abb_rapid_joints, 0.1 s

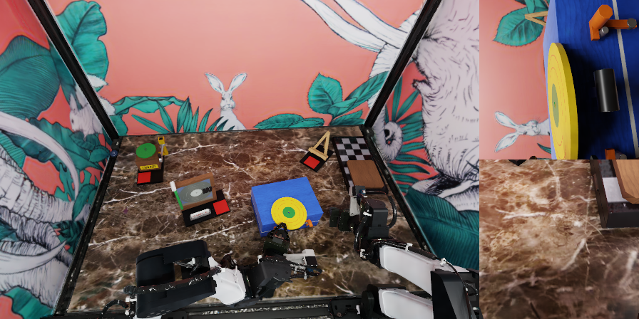R joints -1 67 13 17 3 2, 296 -321 51, 78 -9 -62, -11 -99 1, 96. L joints -78 110 41 53 -51 75, 218 -83 107, 89 -42 -19, -19 6 -98, 34. Camera -86 54 827, 63 -3 -78, -6 -100 -1
T_ROB_R: MoveAbsJ [-1.4,67.2,12.6,16.8,2.8,2.5], vmax, fine, tool0;
T_ROB_R: g_MoveTo 95.7;
T_ROB_L: MoveAbsJ [-77.5,110.4,40.6,53.0,-51.4,75.0], vmax, fine, tool0;
T_ROB_L: g_MoveTo 33.6;

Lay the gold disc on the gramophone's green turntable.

T_ROB_L: MoveAbsJ [-76.3,112.3,41.8,53.6,-48.9,76.8], vmax, fine, tool0;
T_ROB_L: g_MoveTo 34.0;
